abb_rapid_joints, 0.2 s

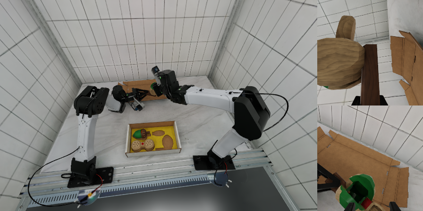R joints 45 88 62 1 24 -7, 402 -63 224, 90 22 -38, 33 -90 27, 36. L joints -17 135 69 69 60 99, 454 13 108, 22 -97 3, 20 2 -98, 17. Camera -164 -1 675, 66 -7 -75, -11 -99 0
T_ROB_R: MoveAbsJ [45.1,87.8,61.7,1.4,23.9,-6.9], vmax, fine, tool0;
T_ROB_R: g_MoveTo 36.3;
T_ROB_L: MoveAbsJ [-17.0,135.1,69.2,69.3,60.0,98.9], vmax, fine, tool0;
T_ROB_L: g_MoveTo 16.8;

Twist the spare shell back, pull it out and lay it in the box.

T_ROB_R: MoveAbsJ [39.5,88.1,74.5,-25.5,8.8,-19.2], vmax, fine, tool0;
T_ROB_R: g_MoveTo 36.4;
T_ROB_L: MoveAbsJ [-17.0,135.7,69.9,68.7,62.0,99.9], vmax, fine, tool0;
T_ROB_L: g_MoveTo 2.2;
